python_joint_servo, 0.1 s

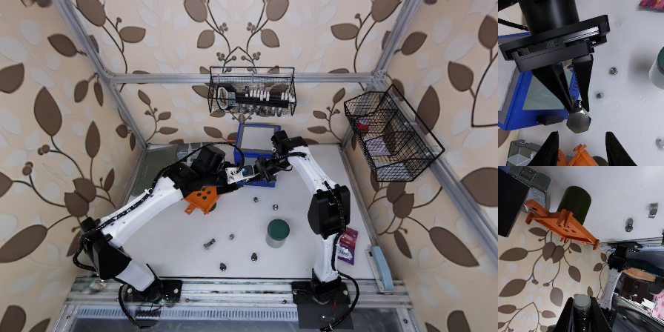R joints 18 116 110 -75 -57 79, 347 -44 224, -17 83 -53, -86 -39 -33, 15. L joints -42 91 90 -44 8 43, 317 -9 264, 42 -58 -70, -90 -16 -41, 44. Camera -127 -61 895, 63 2 -78, 1 -100 -2
right.servo_j([0.311, 2.020, 1.918, -1.301, -0.999, 1.374])
right.gripper.move(0.015)
left.servo_j([-0.738, 1.595, 1.577, -0.771, 0.144, 0.757])
left.gripper.move(0.044)

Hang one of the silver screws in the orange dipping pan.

right.gripper.move(0.000)
left.servo_j([-0.748, 1.620, 1.575, -0.721, 0.134, 0.748])
left.gripper.move(0.045)
